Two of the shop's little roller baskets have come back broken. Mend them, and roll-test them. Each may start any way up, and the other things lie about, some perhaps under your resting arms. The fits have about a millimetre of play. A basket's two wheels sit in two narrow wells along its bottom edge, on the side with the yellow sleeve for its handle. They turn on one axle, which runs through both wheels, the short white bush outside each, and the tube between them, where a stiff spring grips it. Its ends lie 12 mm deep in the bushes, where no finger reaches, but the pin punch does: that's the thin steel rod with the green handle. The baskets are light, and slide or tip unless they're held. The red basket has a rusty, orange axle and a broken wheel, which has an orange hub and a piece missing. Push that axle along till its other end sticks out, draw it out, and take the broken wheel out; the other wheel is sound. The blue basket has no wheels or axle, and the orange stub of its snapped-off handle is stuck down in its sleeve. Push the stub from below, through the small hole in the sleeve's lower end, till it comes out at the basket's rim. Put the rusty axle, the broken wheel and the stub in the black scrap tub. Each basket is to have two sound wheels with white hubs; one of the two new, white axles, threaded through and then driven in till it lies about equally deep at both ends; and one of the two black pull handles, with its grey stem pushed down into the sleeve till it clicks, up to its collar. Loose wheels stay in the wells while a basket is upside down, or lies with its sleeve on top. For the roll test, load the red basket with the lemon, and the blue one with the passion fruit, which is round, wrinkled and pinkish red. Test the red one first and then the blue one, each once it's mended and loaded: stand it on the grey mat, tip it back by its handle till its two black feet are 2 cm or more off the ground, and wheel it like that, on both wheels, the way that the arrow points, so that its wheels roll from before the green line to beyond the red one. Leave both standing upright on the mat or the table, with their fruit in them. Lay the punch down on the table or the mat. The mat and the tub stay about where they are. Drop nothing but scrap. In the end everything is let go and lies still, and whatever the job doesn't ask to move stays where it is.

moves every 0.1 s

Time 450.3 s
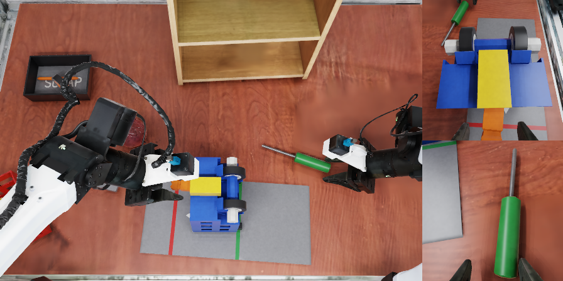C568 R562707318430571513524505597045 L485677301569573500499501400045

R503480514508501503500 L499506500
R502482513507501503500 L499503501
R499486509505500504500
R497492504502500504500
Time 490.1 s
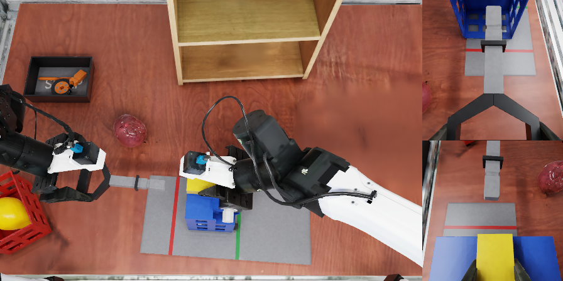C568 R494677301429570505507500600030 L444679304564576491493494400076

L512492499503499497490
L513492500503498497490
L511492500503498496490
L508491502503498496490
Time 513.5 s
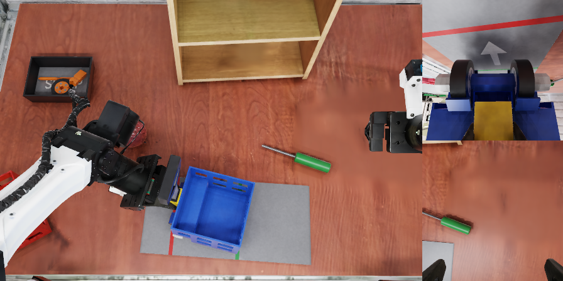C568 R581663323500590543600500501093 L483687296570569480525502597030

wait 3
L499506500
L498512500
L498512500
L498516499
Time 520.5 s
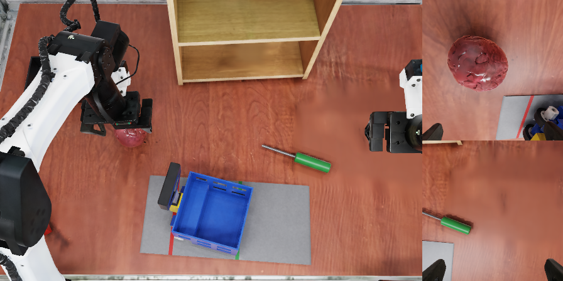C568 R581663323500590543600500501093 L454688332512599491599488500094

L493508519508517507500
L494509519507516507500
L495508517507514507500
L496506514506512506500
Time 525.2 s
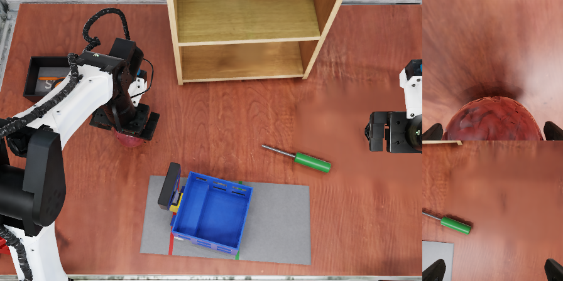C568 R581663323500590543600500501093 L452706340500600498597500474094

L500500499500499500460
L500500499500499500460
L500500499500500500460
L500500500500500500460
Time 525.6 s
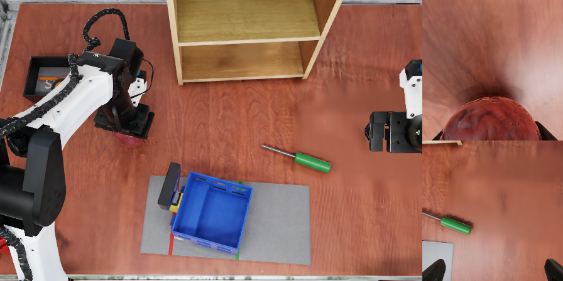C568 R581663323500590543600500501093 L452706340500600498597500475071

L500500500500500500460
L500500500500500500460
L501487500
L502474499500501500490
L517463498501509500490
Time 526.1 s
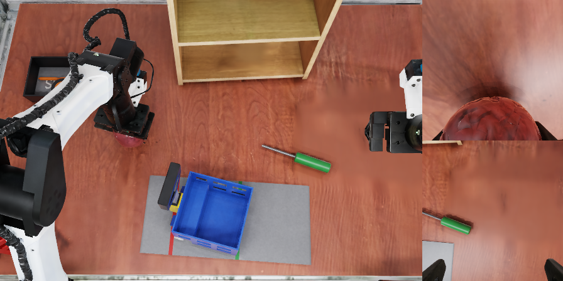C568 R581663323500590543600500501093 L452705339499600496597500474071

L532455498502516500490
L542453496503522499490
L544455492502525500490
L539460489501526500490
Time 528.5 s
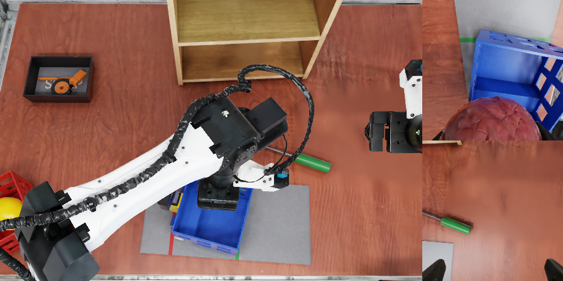C568 R581663323500590543600500501093 L502678299496600498492498400071

L505486483504513496490
L504485489504510495490
L502486493503508495490
L501487494503507496490
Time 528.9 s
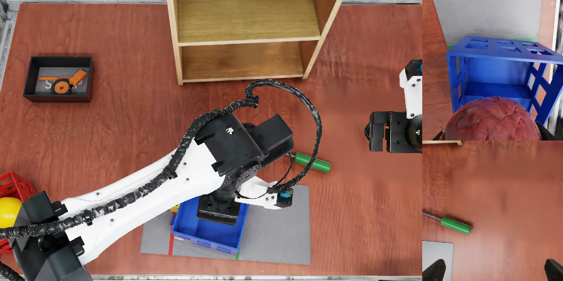C568 R581663323500590543600500501093 L503678295496600499483498401071

L501486493503507496490
L502486492503507496490
L501486492503507496490
L501486494503506496490
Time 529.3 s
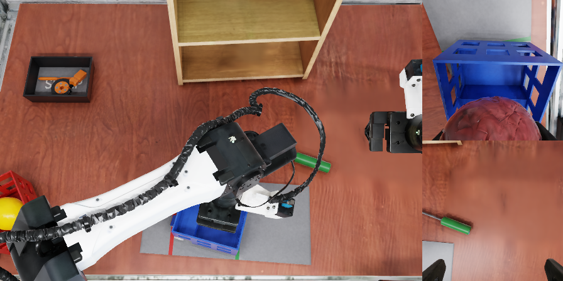C568 R581663323500590543600500501093 L503678292496600499478498402071

L501486497503505496490
L500486499503503496490
L500486501503502496490
L499486501502502496490
L500486501502502496490
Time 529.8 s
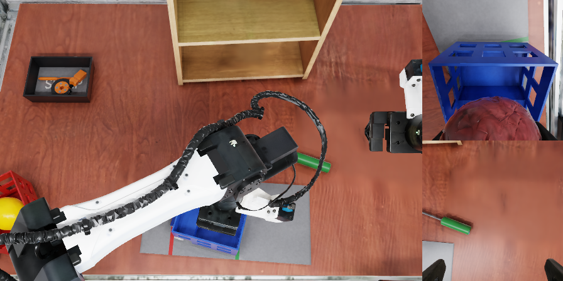C568 R581663323500590543600500501093 L504678291496600499476498403071

L500486501502502496490
L500488501502502496490
L500491501502501497490
L500496501
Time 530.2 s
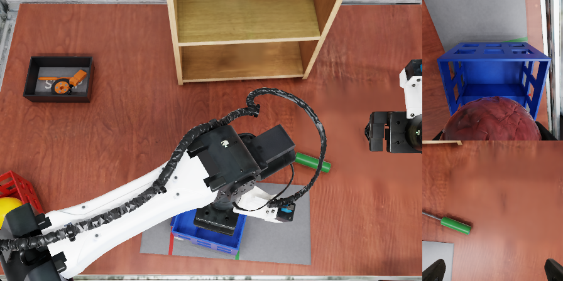C568 R581663323500590543600500501093 L503675291500600501474501403071

hold
hold
hold
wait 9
L500512500
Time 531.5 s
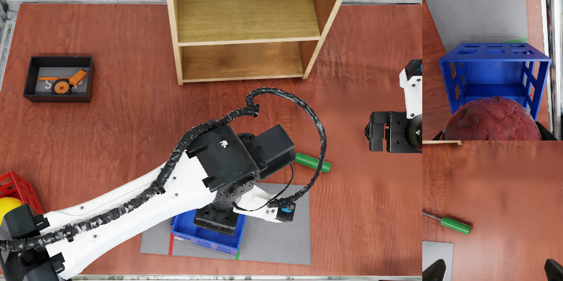C568 R581663323500590543600500501093 L504675291500600502474502403071

L500524500
L500534500
L503535502
L507531504501500497490
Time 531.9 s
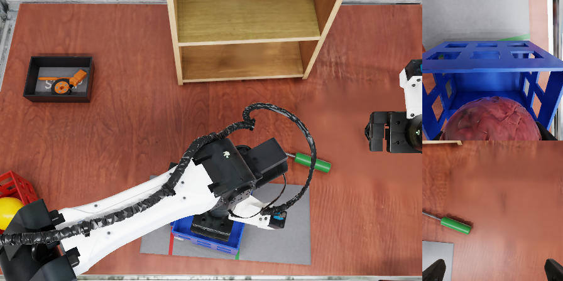C568 R581663323500590543600500501093 L501686290497600500474499403071

L509526505502500496490
L509522505502500496490
L507516503
L506514503
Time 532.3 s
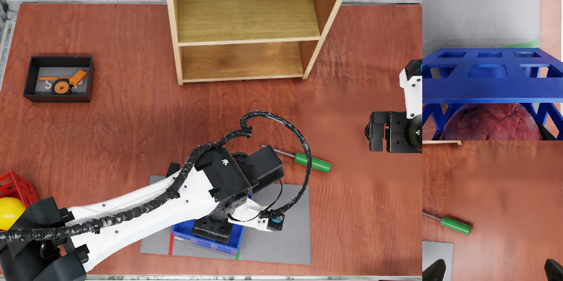C568 R581663323500590543600500501093 L502692291499600501474501403071

L506513503
L504514502
L503515501
L502515500
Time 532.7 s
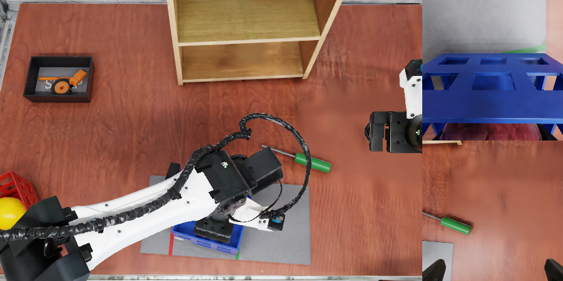C568 R581663323500590543600500501093 L503695291501600502474503403071

L502516500
L501515500
L501513501
L501510500
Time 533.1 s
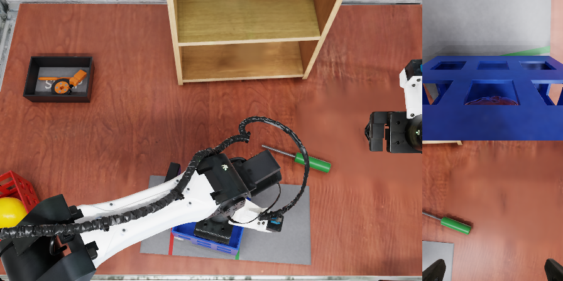C568 R581663323500590543600500501093 L503698291501600502474503404071

L502508500
L501507500
L500507500
L500507500
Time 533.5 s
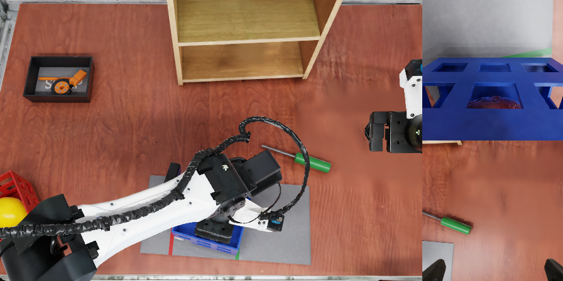C568 R581663323500590543600500501093 L503698291502600503474503404071

L500507499
L500505499
L500502499
hold
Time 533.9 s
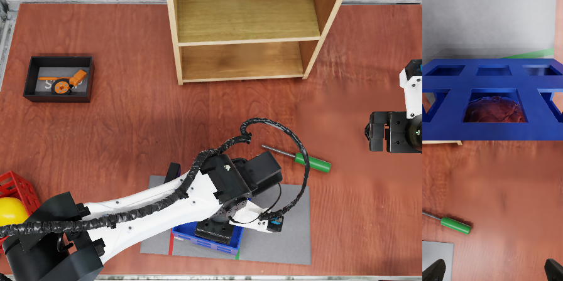C568 R581663323500590543600500501093 L503699291500600502474502403071

hold
hold
L500500500500500500514
L500500500500500500509
L500500500500500500507
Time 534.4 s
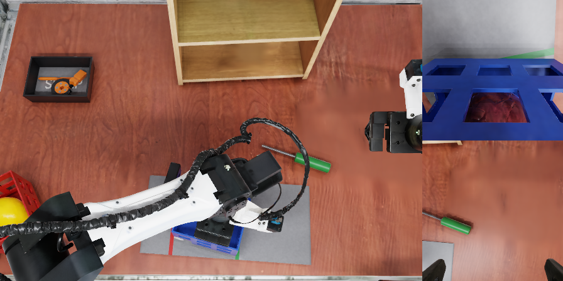C568 R581663323500590543600500501093 L503699291500600502474502403079

hold
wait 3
L500489500
L500479500
L500460500
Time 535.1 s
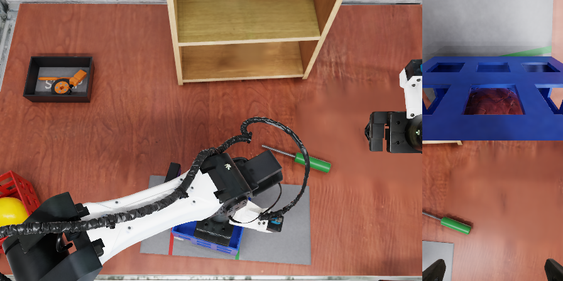C568 R581663323500590543600500501093 L503697291499600501474501403079

L501445500
L498435499
L494431497
L487435495501493497500
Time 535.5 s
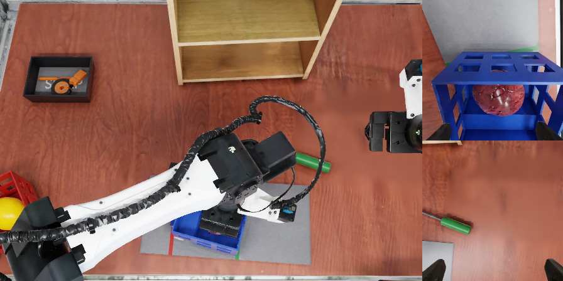C568 R581663323500590543600500501093 L506681293502600503474503403079

L481440493502486494500
L477448492503480491500
L480451494504477489500
L483456498505475487466
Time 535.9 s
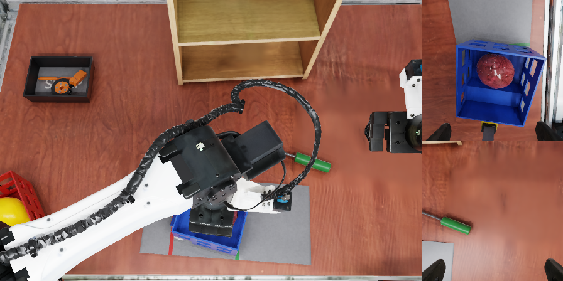C568 R581663323500590543600500501093 L501667291509599507490508401070

L484463499505475487466
L484468500506474487483
L485471501506474487500
L487472503507473486500
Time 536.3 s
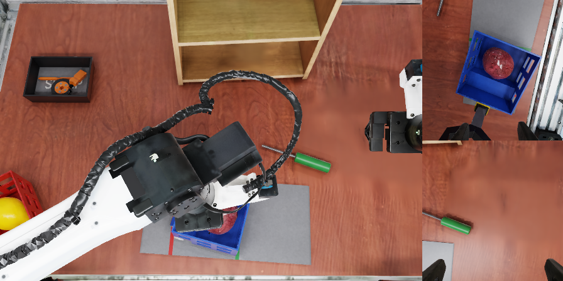C568 R581663323500590543600500501093 L496658289517598514513512402045

L489473504508473485500
L490475505508473485500
L490476506509474485500
L491478506509474484500
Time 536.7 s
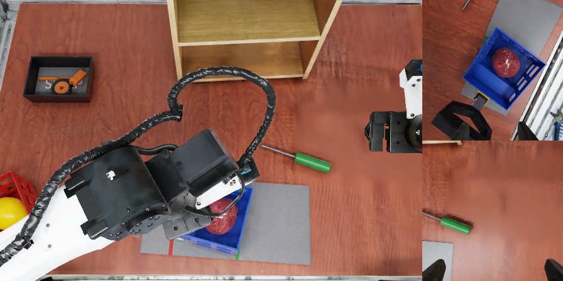C568 R581663323500590543600500501093 L491653289522595524538514409045

L491480505509474484500
L492481505509474483500
L492482506510473483500
L492484507510473483500
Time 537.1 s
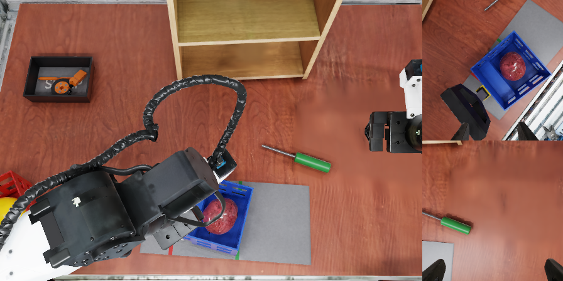C568 R581663323500590543600500501093 L487651288525590535559514421045

L492485507510473482500
L492487508511473482500
L492488509511473482500
L492490509511473482500
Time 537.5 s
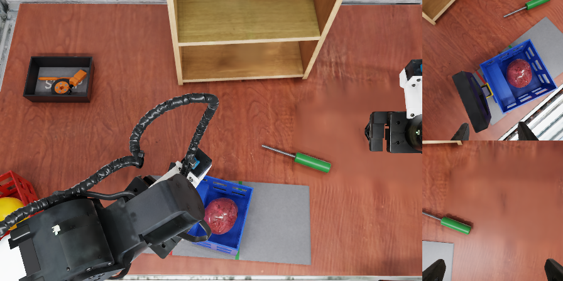C568 R581663323500590543600500501093 L483652288525585547577512437045

L491492510511472481500
L492494509510474482500
L493494509510477484500
L496492509509481485500
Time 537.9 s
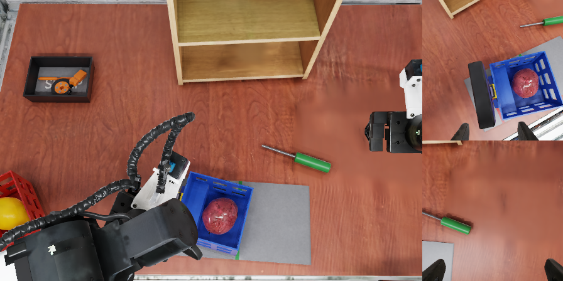C568 R581663323500590543600500501093 L480655288522580556589507455045

L496493509509484487500
L496493508508485488500
L497493507508486488500
L497494507508487489500
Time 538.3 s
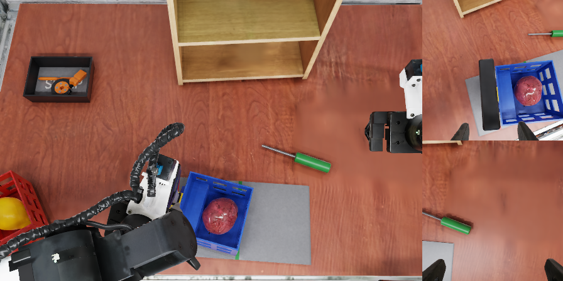C568 R581663323500590543600500501093 L479657288520576561594503466045

L498492507507490491500
L499489507506493492500
L501487506506495493500
L501488505506497494500
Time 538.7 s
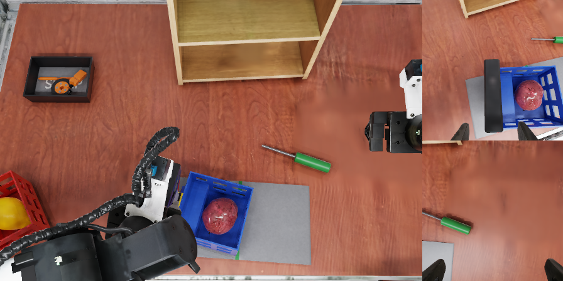C568 R581663323500590543600500501093 L478657289519575564596501471045

L500488505506497495500
L500489505505497495500
L500491504504498496500
L501494503503499497500
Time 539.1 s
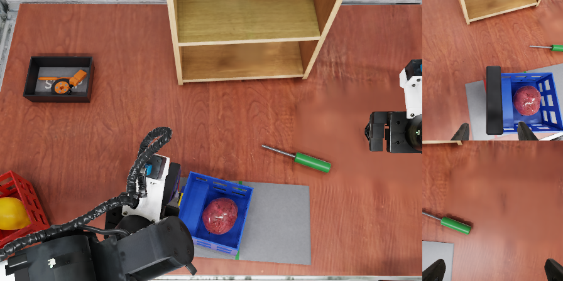C568 R581663323500590543600500501093 L478655290520572567596498473045

L501497501
hold
hold
hold
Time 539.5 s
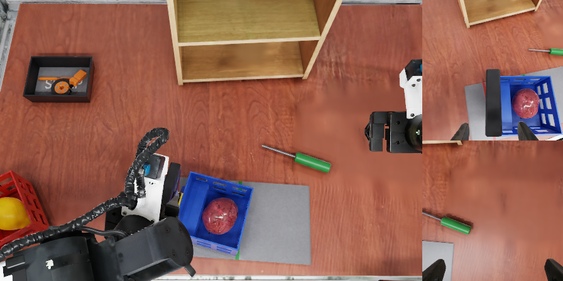C568 R581663323500590543600500501093 L478654290521570568596497473045

hold
L501504503
L502507506500500501500
L503509509
L504510511500501502500
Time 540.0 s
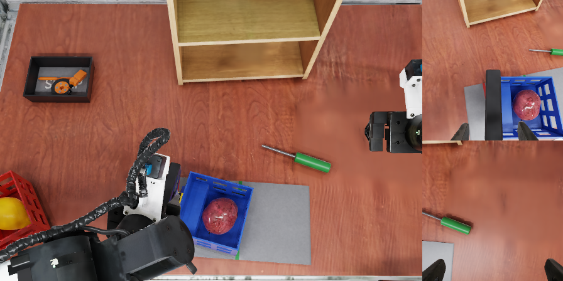C568 R581663323500590543600500501093 L479656291520570568597497474045

L505510511
L507510509499502502500
L507509507498503502500
L507509507498503501500
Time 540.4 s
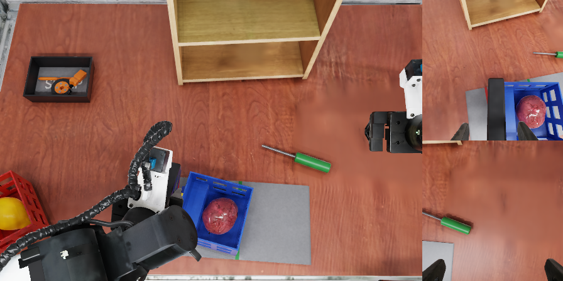C568 R581663323500590543600500501093 L479658294519569570597499475045

L507510506498503501500
L507511506498503501500
L507509504497503501500
L506507503497503501500
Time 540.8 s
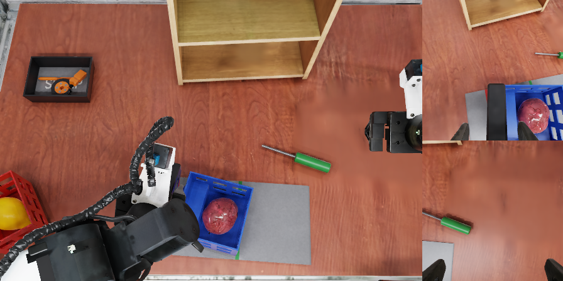C568 R581663323500590543600500501093 L480660296518569570597500475045

L505504501498503501500
L505504500498502501500
L504504500498502501500
L504504500497502501500
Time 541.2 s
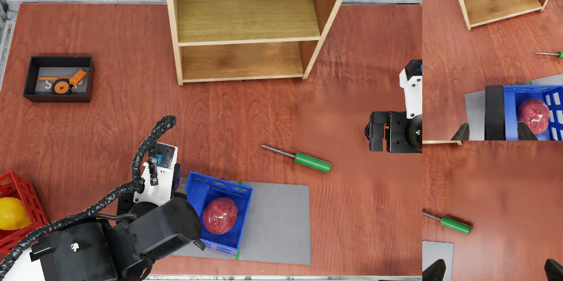C568 R581663323500590543600500501093 L480661296518570569597501474045

L503503499498502500500
L502501499
hold
hold
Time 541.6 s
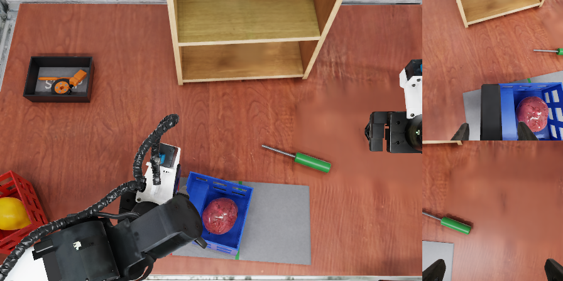C568 R581663323500590543600500501093 L481661296519571568596500472045

hold
hold
hold
L500499501500500500460
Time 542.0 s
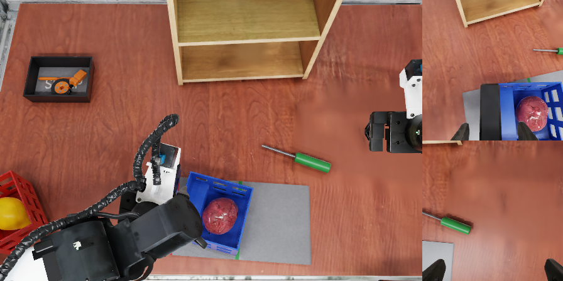C568 R581663323500590543600500501093 L481661296519571567596500472034

L500499501500500500460
L500499501500500500478
L500499500500500500484
L500499500500500500484
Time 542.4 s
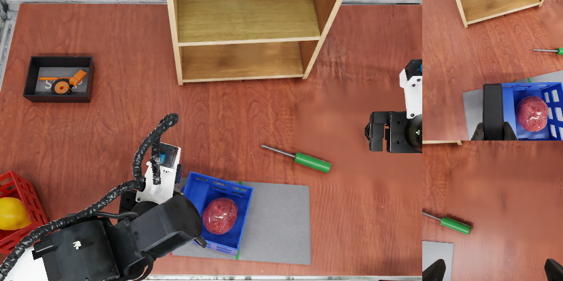C568 R581663323500590543600500501093 L481661296519571567596500472017

L500499500500500500484
L500487500
L500475500
L502456500
L503440500501498499490
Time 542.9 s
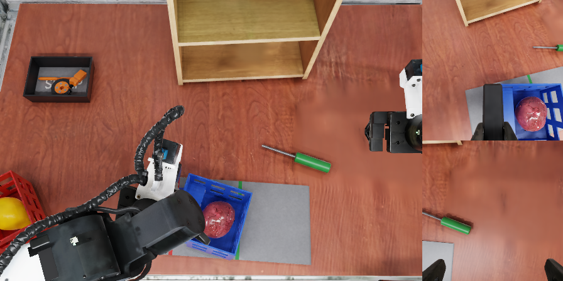C568 R581663323500590543600500501093 L481656295517574565596503471017

L517442499503495497490
L530451498504492495490
L534468496504491496490
L534482496503488497490
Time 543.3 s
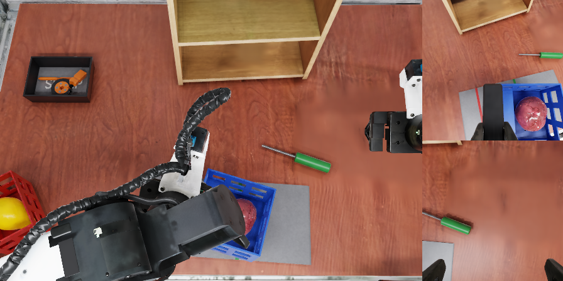C568 R581663323500590543600500501093 L492645294516576563596503472017

L532486498505486496490
L532485500506485495490
L531488501507485494490
L527491502508486494490
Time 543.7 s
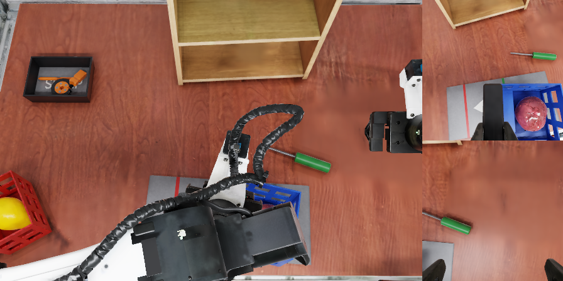C568 R581663323500590543600500501093 L505647291510577563598504480017

L521494502508488495490
L516493503508489496490
L511490504509491496490
L508488504509492495490
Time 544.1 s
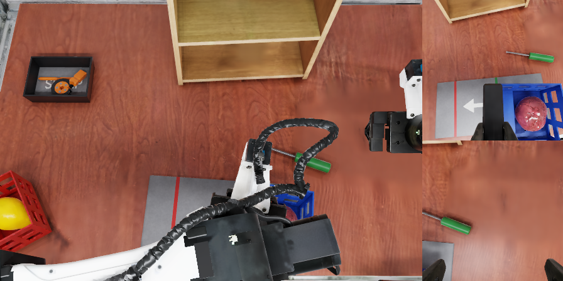C568 R581663323500590543600500501093 L511651290505577563599504486017

L506488504509493495490
L505487505509494496490
L506488505509495496490
L505488505509495496490
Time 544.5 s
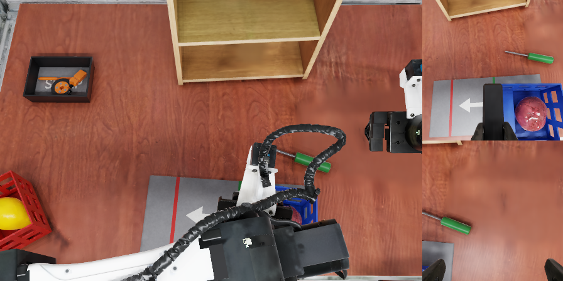C568 R581663323500590543600500501093 L513653290504577563599504489017

L506488505509495496490
L507488505509495496490
L505486505509496496490
L502484505509496496490
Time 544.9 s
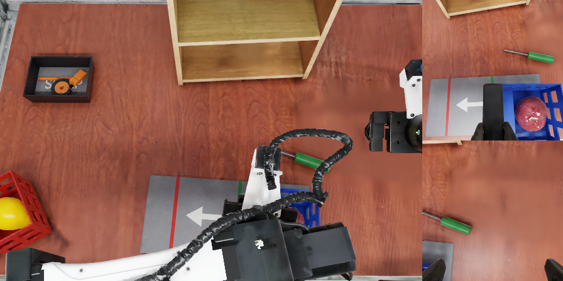C568 R581663323500590543600500501093 L515655290503577563599504490017

L500481506509497496490
L500481506509497496490
L500481506509497496490
L500481506509497496490
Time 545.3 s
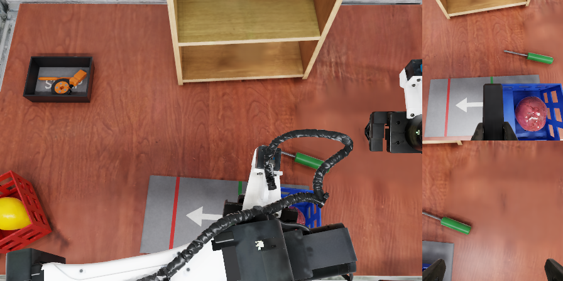C568 R581663323500590543600500501093 L515654290503577564600503491017

L500483506509497497490
L498487505507498498490
L497491505505498499490
L497495503503499500490
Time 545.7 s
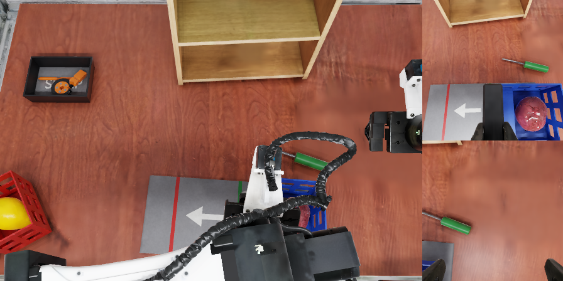C568 R581663323500590543600500501093 L516651291504573568600502493017

L498496502
L498497501
L499498500
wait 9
L500506500
L500514500
